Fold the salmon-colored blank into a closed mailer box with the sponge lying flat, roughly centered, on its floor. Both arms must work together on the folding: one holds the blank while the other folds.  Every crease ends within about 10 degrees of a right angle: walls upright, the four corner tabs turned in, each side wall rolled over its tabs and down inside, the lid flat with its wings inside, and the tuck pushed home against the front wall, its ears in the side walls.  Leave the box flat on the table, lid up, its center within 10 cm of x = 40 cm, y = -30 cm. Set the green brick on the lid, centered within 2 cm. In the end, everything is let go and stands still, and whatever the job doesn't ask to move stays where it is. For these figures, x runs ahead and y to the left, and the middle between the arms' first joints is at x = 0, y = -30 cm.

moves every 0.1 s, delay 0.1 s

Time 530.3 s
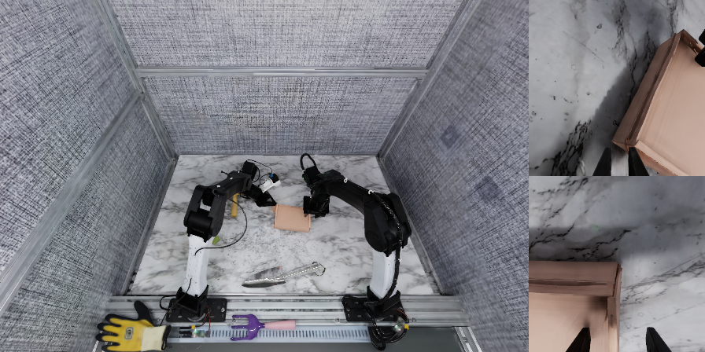C550 R549711366491600500599509487041 L512711382574567496532458415013

L500514489493503501500
L500516492493501501500
L499516493493501501500
L499515493494500501500
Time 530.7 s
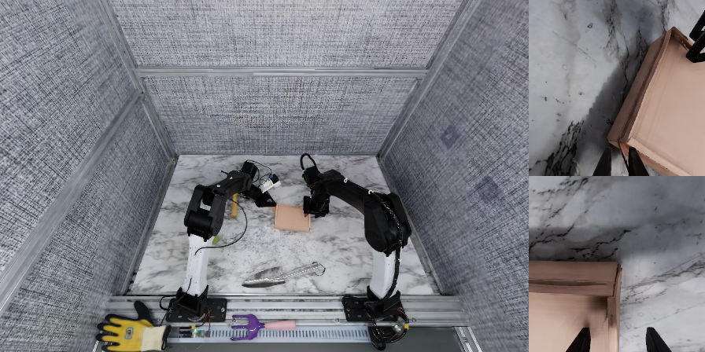C550 R549711366491600500599509487041 L512711381575566493530456415013

L498513494495500502500
L499506497
hold
hold
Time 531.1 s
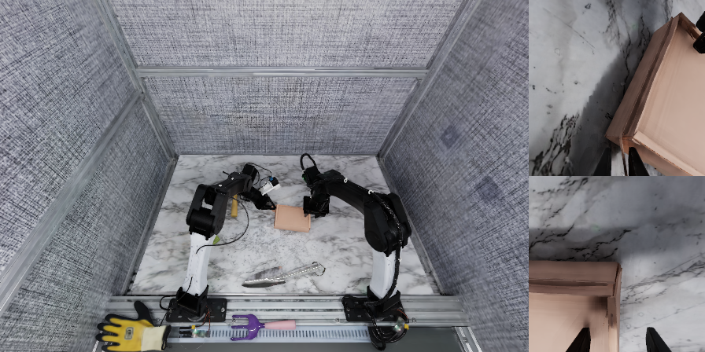C550 R549711366491600500599509487041 L511715380574566489530452417013

hold
hold
L500499501501500500487
L500499501501500500487
hold
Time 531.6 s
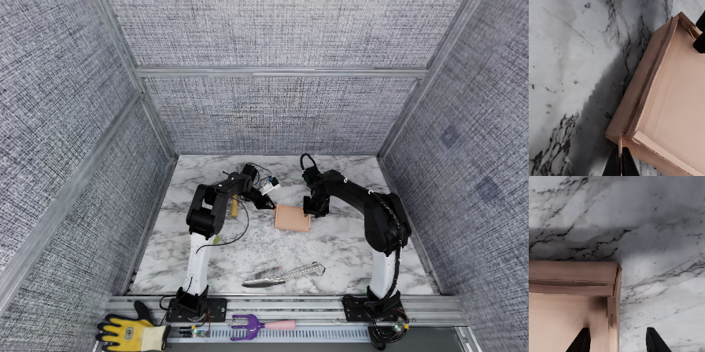C550 R549711366491600500599509487041 L511715379574566489530452418002

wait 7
R500497502
R500493502
R500490502
R500491502
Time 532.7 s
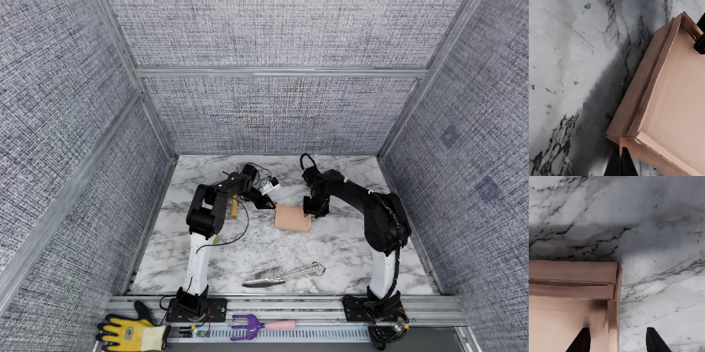C550 R549710366492600499599508487041 L511715380574566489530452417002

R500488502
R500485503
R500482503
R499481503
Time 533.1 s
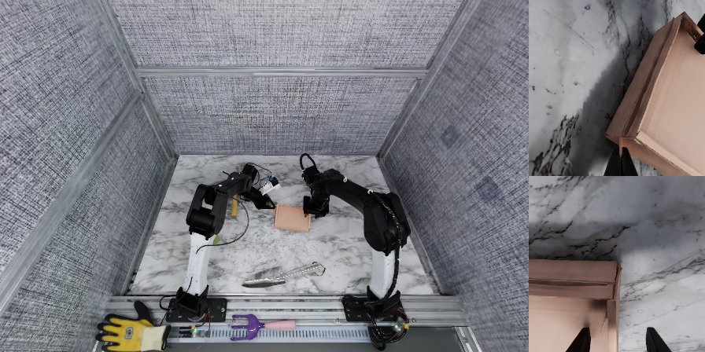C550 R550710366493600498599507486041 L511715380574566489530453417002

R498481505504499500500
R496482508505499501500
R495482510506499502500
R494482510506499503500
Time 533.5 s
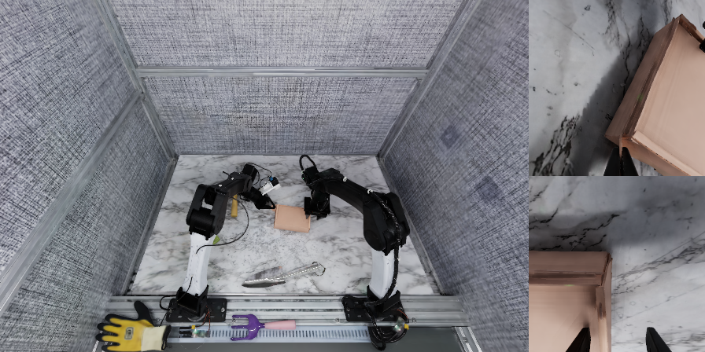C550 R551710364495600495599504486041 L511715380574566490530453417002

R494482510506499503500
R494482510507499503500
R495484509506499503500
R496487506505499502500
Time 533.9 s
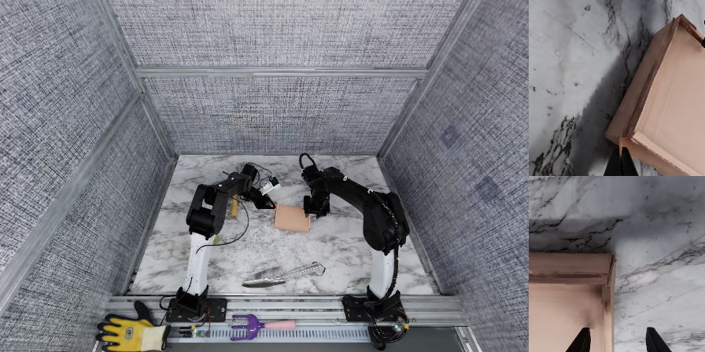C550 R550709365494600496599505487041 L511715380574566490530453417002

R497488505505500502500
R498489504504500502500
R499492503503500502500
R499495503
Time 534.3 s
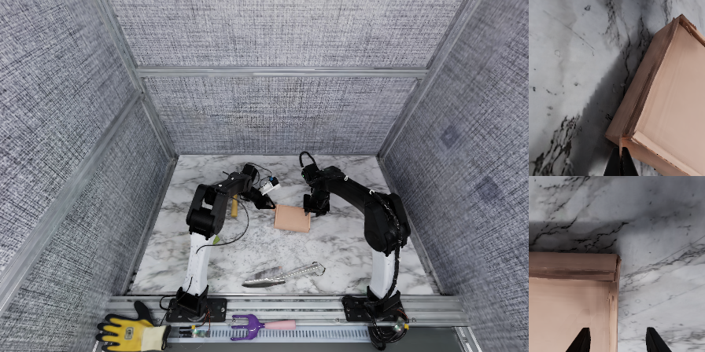C550 R549706366493600499599507487041 L511715380574566490530453417002

hold
hold
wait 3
L500499500503501499499
L500499500508503497499
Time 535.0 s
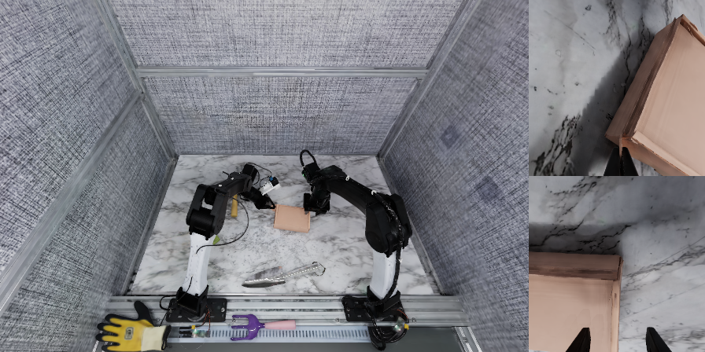C550 R549705367493600500599507487041 L511715380574566490530454417002

L501498502513506495499
L501497504517509494499
L502497506519511493499
L501496507521513492499
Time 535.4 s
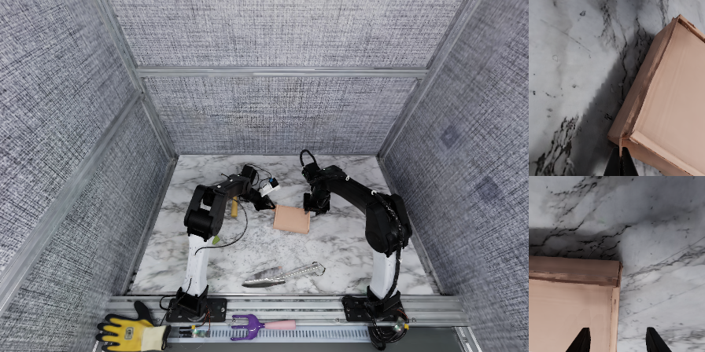C550 R549705367493600500599507487041 L511714380576565494524463410002

L501497508522514491499
L501497508523514491499
L501497508524513492499
L502497508524513493499
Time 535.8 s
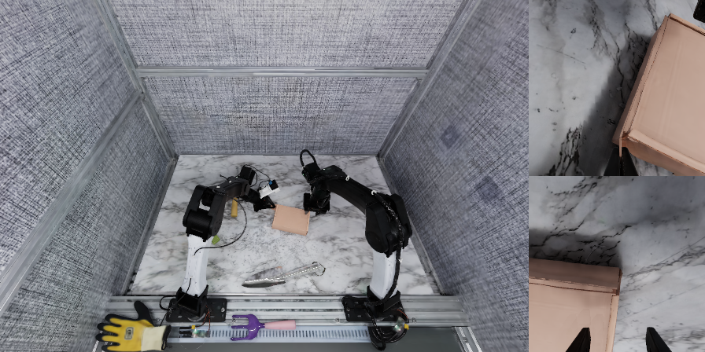C550 R549705367493600500599507487041 L511714380579561496511479403002

L502497509525514494499
L501497509524515495499
L500498506518511496499
L500500504511508496499
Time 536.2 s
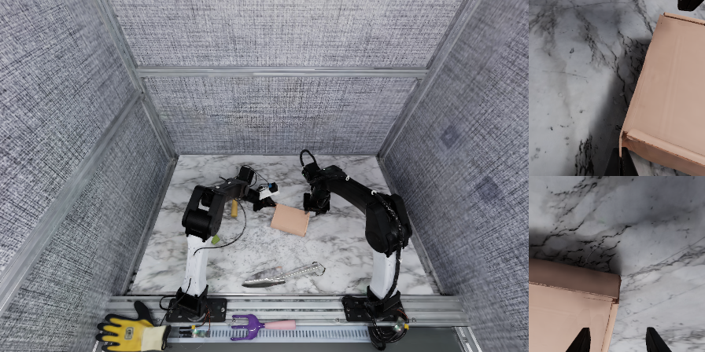C550 R549705367493600500599507487041 L512713382581558499499499400002

L500501503507505497499
L499501503504503497499
L499501502502502498499
L499501502502502498499
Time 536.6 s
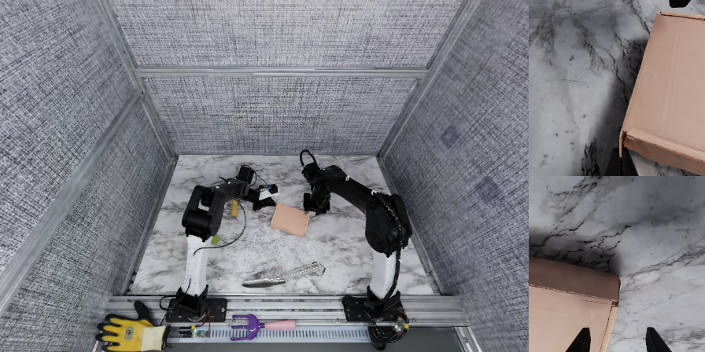C550 R549705367493600500599507487041 L512713383582558499496504400002

L499502502
L500502502
L501502501
L502502500
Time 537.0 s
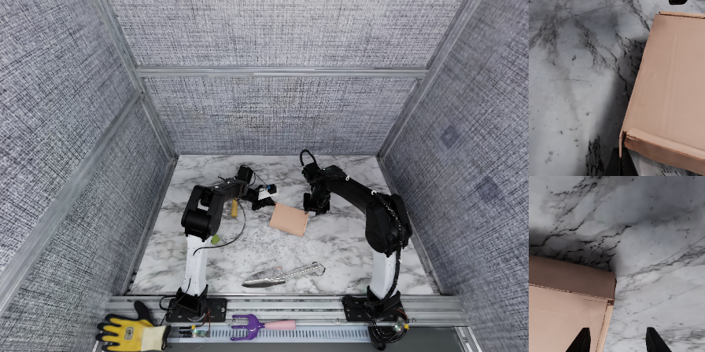C550 R549705367493600500599507487041 L511713383582557500495506400002

L503502500
L503501499
L502500499
L502500500
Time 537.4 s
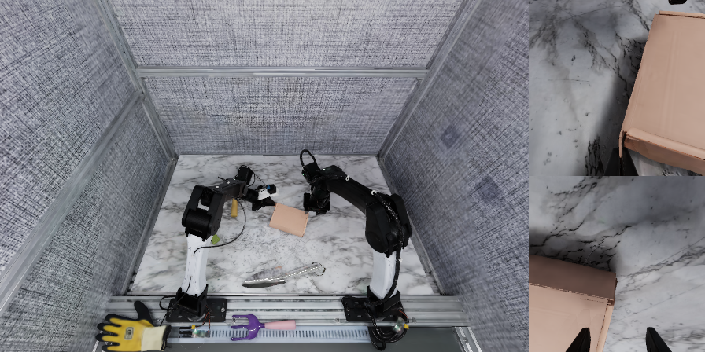C550 R549705367493600500599507487041 L511714383583556499495506400002

hold
hold
hold
hold
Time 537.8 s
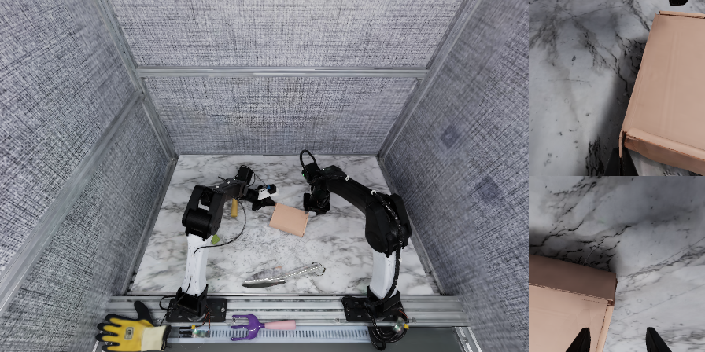C550 R549705367493600500599507487041 L512714383583556499495506400002

R496499486503504498500
R491498472506507496500
R488496459508511494500
R487488457512513494500
R489484465515516494500
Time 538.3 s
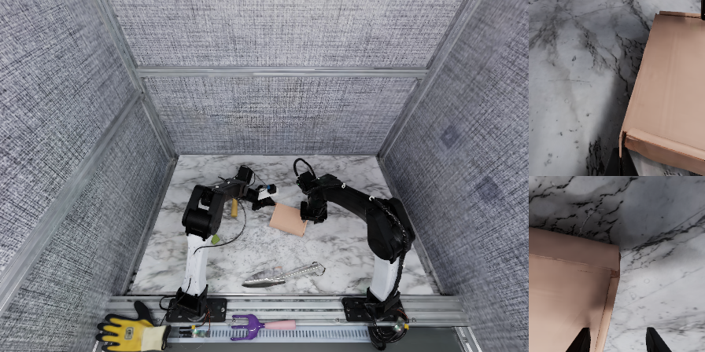C550 R544707355498600502599503485041 L512714384583556499495506400002

R493487469515518494500
R497493476512516495500
R501496481509513496500
R504502490507510497500
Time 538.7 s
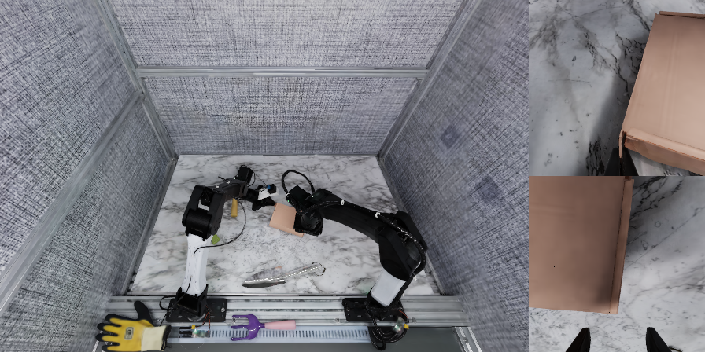C550 R540705344503599511597500475041 L512714384583556499495506400002

R506506495506508498500
R506513499505505499500
R506516501505504499500
R504513502505503499500
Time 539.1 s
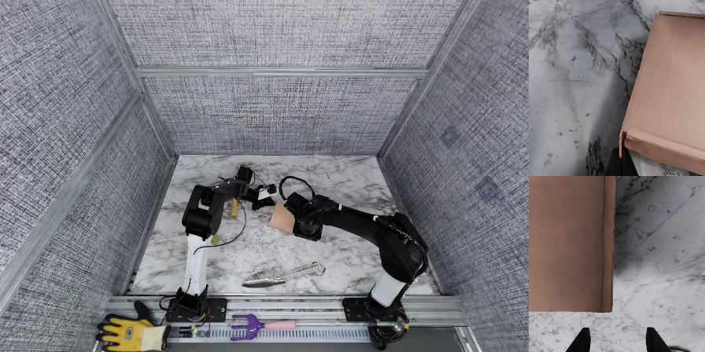C550 R541709342504599512596499471041 L512714384583556499495506400002

R504508505505502499500
R505504507504502499500
R506503505503502498500
R508503503502502497500
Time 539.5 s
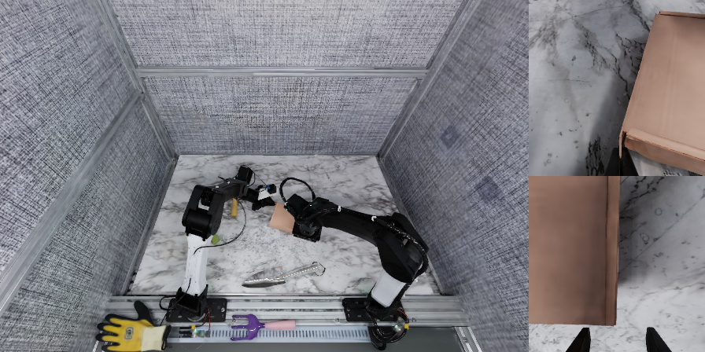C550 R540711344502599514595502470041 L512714383583556499495505400002

R507503501502501497500 L500500501504503497499
R507503501502501497500 L500500503509506495499
R507503501502501497500 L501500504513510494499
R507503501502501497500 L502500504517513494499
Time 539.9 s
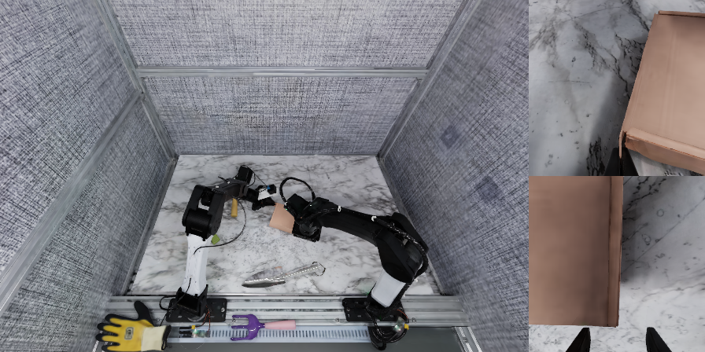C550 R540711344502599515595502470041 L512714384583555499492510401002

R507503500501501497500 L501499504519515494499
R506502500 L500499504520515495499
R503500500 L499499503519515496499
R502500500 L499499502519515497499
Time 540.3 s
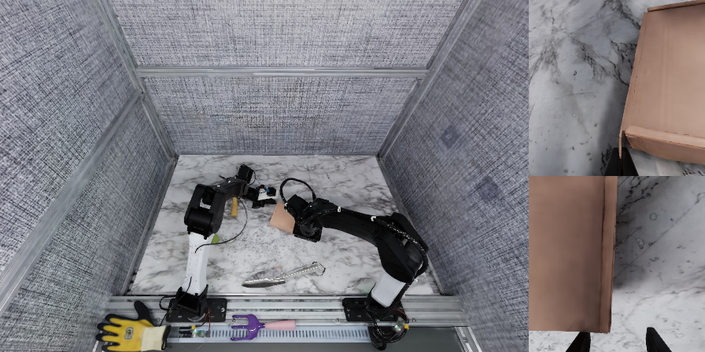C550 R541711344505599516595500470041 L513713386585553497480528406002

L498499501519515497499
L498499500519515498499
L498500499518514498499
L498499500518514498499
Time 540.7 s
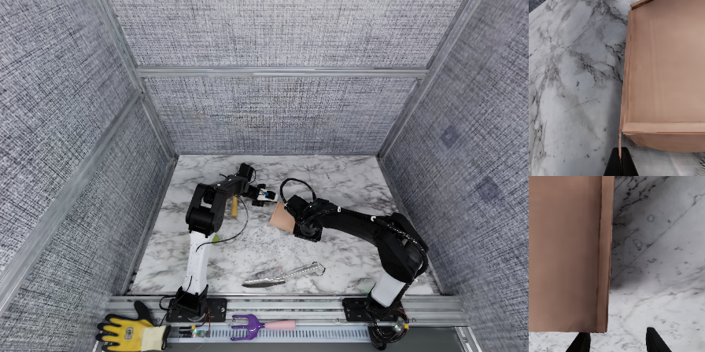C550 R541711344505599516595500470041 L513713387585553496468544416002

L498499499518513499499
L499499500518512499499
L499499499518510499499
L499499500519510499499
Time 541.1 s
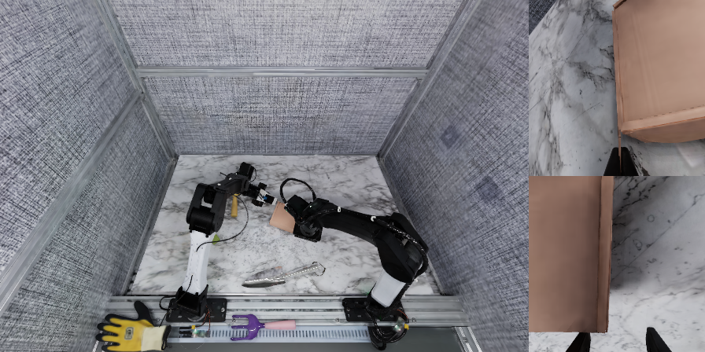C550 R541711344505599516595500470041 L514712387584553495459558429002

L499499500514507499499
L499499499510505500499
L498499498506502500499
L498499498504501500499
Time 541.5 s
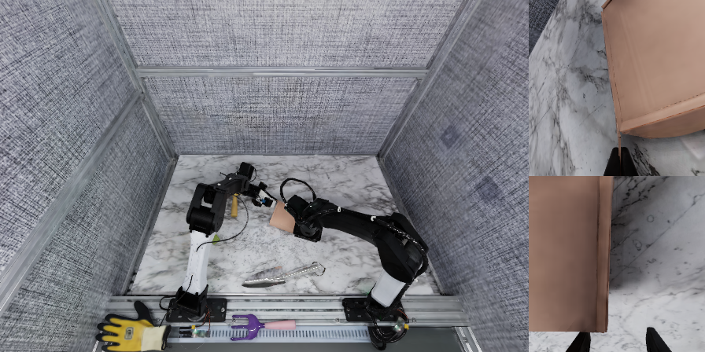C550 R541711344505599516595500470041 L514712388584553496456565438002

L498499498
L499497498
L499496498
L500494500
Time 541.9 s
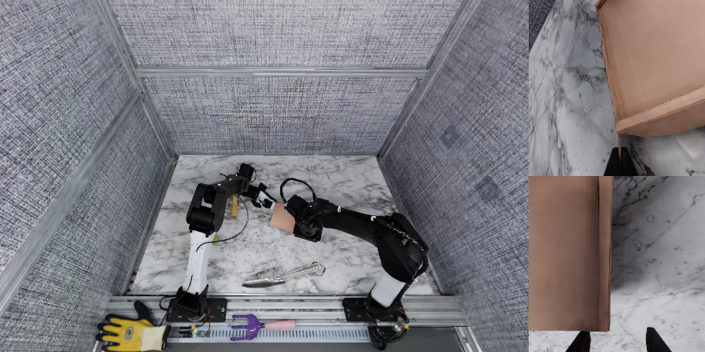C550 R541711344505599516595500470041 L513714387584554496455565439002

L500493501
L500492501
L500493501
L500497500
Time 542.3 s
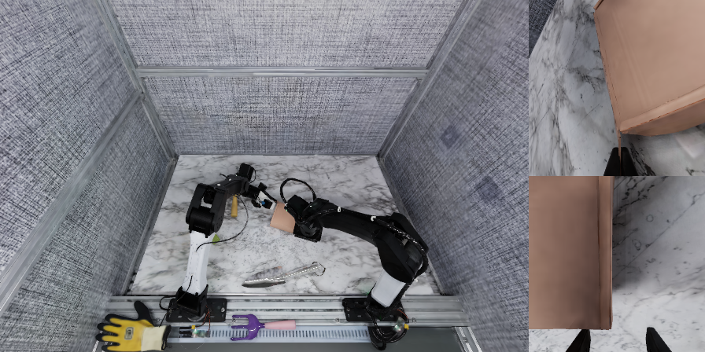C550 R541711344505599516595500470041 L513712387584553497456567440002

hold
hold
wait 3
L500501500504501500499
L500500501510501501499
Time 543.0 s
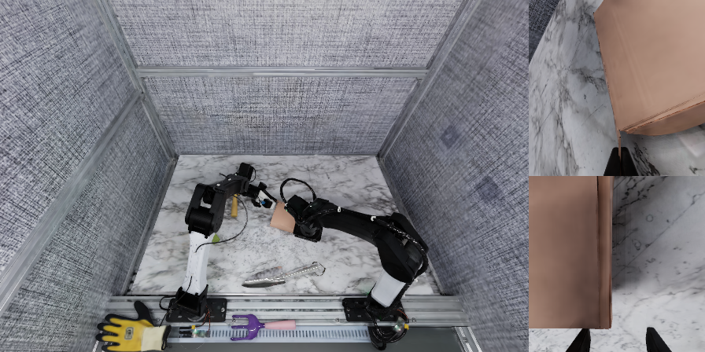C550 R541711344505599516595500470041 L513712387585553497456567440002

L500499501515501501499
L501494504519500501499
L502490507522499500499
L502490509524498500499
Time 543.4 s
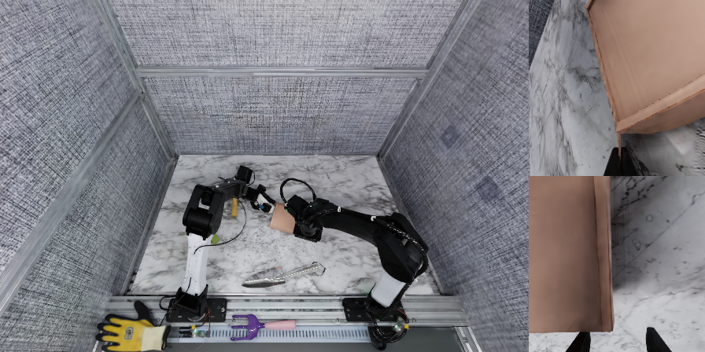C550 R541711344505599516595500470041 L512713386584554504455573448002

L503491510526498500499
L504490510527497501499
L505489511527496500499
L506488511528495499499
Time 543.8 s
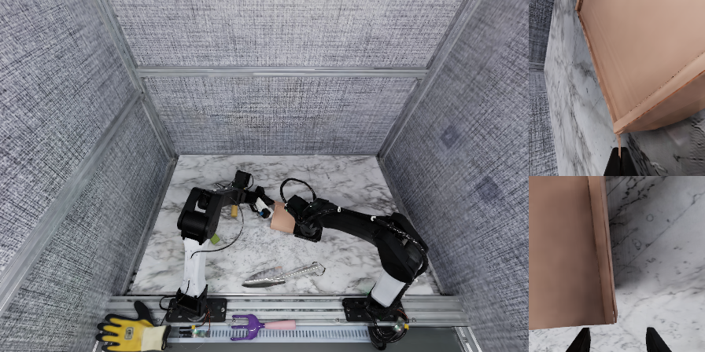C550 R541711344505599516595500470041 L511713385583553516456581462002

L506487512527495498499
L505486513526494497499
L505485513524494497499
L504485513523493497499
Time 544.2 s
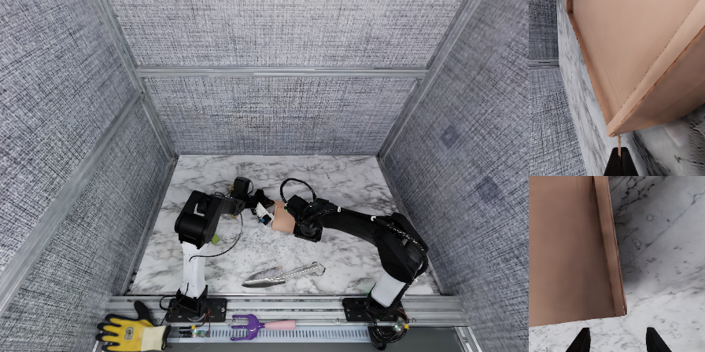C550 R541711344505599516595500470041 L511712385583547529458588478002

L504485513518495497499
L504486512513496497499
L504487512509497498499
L504490509506497498499
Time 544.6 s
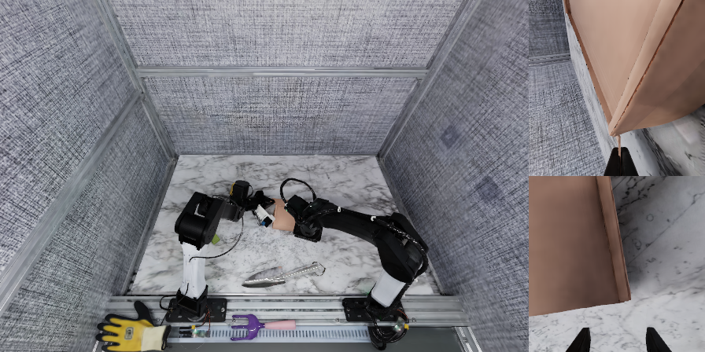C550 R541711344505599516595500470041 L511711387583542537459591488002

L504493506504498499499
L504493505503498499499
L503495504502499499499
L502496503
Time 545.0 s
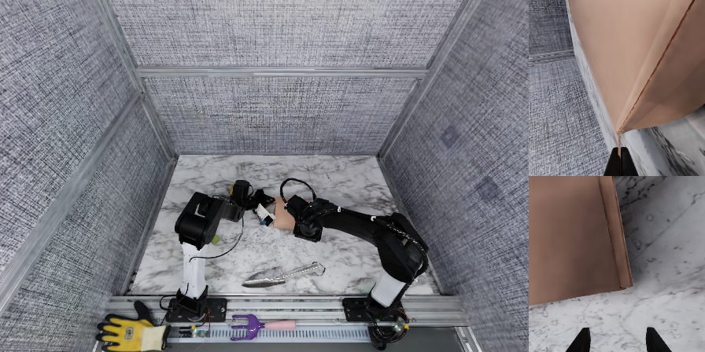C550 R541711344505599516595500470041 L511710388582541539460591490002

L501497502
L501498502
L501499501
hold
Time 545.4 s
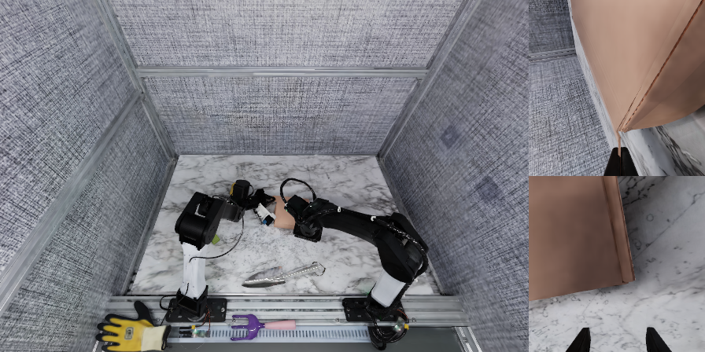C550 R541711344505599516595500470041 L512709388582540540460591490002

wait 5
R510500501500498505486
R520500502499496509486
R525500508500494512477
R518497517501492515485
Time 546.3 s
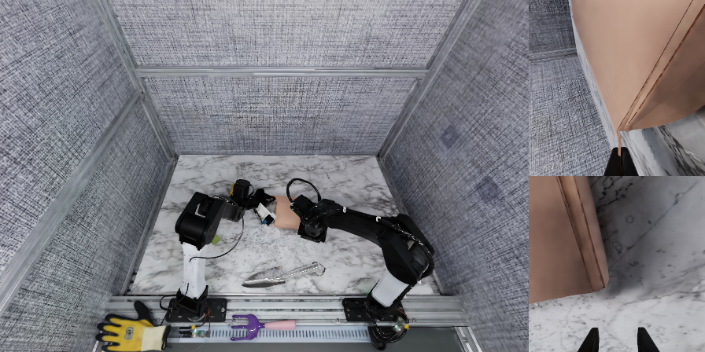C550 R549713344501599513595503468022 L512709388582540540461591490002

R508498527502489517478
R503501532502487518486
R502502537501485520500 L500501500500500500517
R502505540501484522500 L500501500500500500517
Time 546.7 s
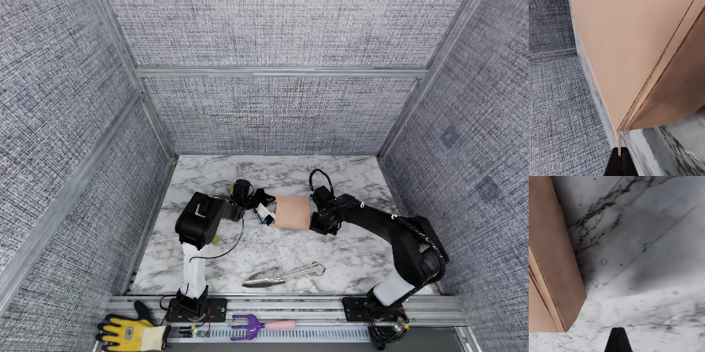C550 R555712352485598512594518471000 L512709388582540540461591490005

R496504531501486517500 L500501500500500500513
R492501534503486518500
R489500537504485519500
R485504545503485522500
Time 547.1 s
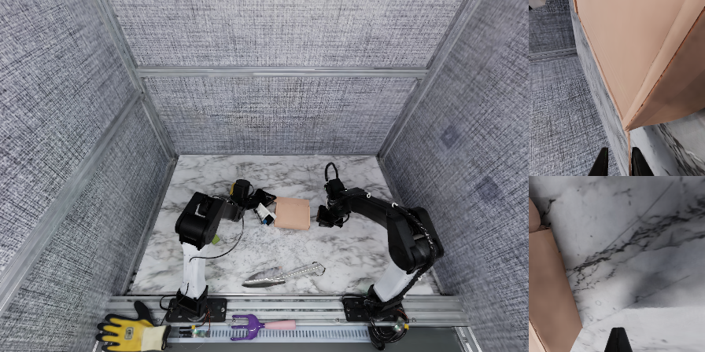C550 R558715361469595508592532478000 L512709388583540540461591490018

R483509548503486523500
R478506532503488518500 L494498497
R476501518504490513500 L488495493
R477496508504493508500 L482492490
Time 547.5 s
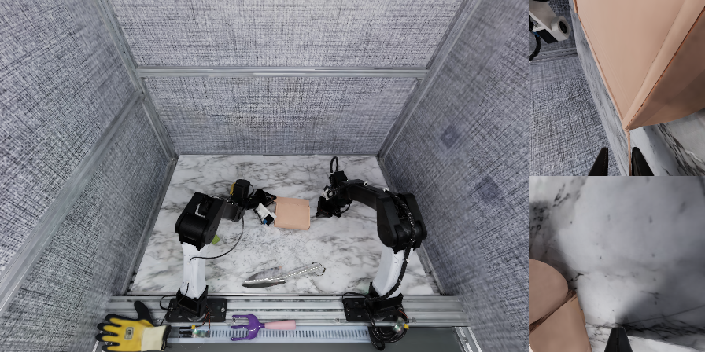C550 R557719371455589505588545483000 L512709388582540540461591490018

R478496507504494506500 L479490486
R482497508503495505500 L481490490494496499500
R486498508503497504500 L486495492487491498500
R489499508502497503500 L491500492480487497500
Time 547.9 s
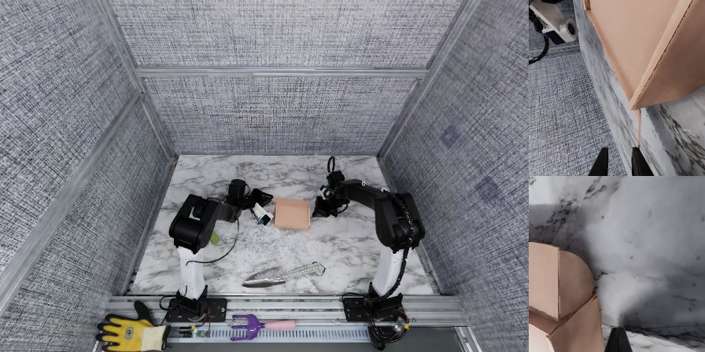C550 R554717372453588505587547486000 L508704387582539542462592489018

R490500506502498503500 L491505493475484497500
R491500506502498503500 L490507494473482497500
R491501505502498503500 L492507493472481497500
R492500505501498503500 L493506494472481497500
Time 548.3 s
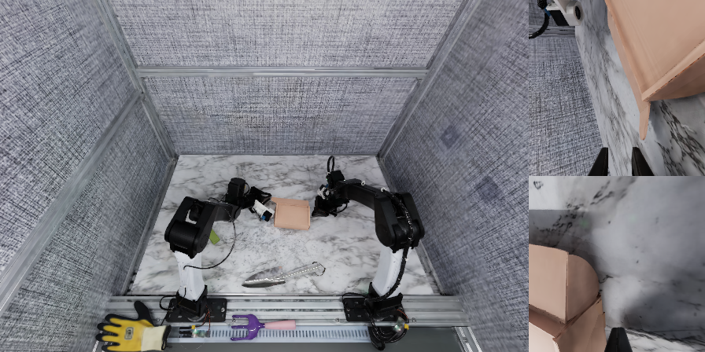C550 R553718372452588505587548487000 L506703387577544546470589465018

R494500504501498502500 L493504495473480497500
R497499503 L493502497474480497500
L493499498474480497500
L493499499474480497500
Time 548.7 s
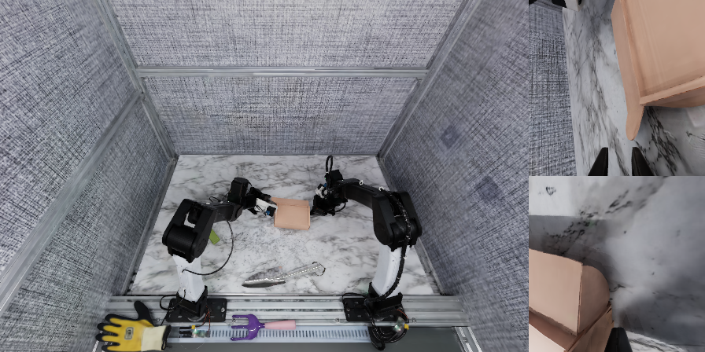C550 R552718373450587505586550488000 L506704386571553547480578441018

L492499498474479497500
L492500496474479497500
L492501495474480497500
L493500495474480497500
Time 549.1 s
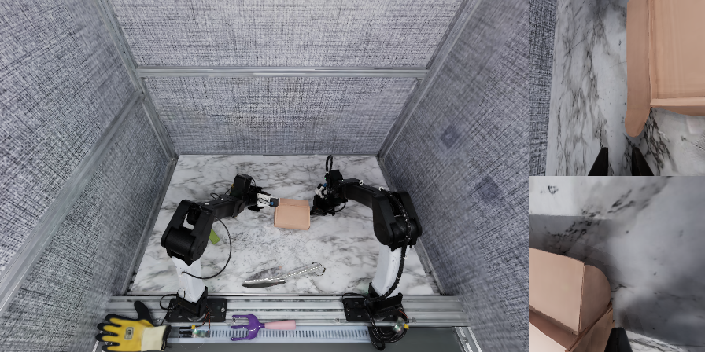C550 R552718373450587505586550489000 L505703387564561546496563423018

L493499496475480497500
L494499495474480497495
L494501494474480498495
L494503494473481498495
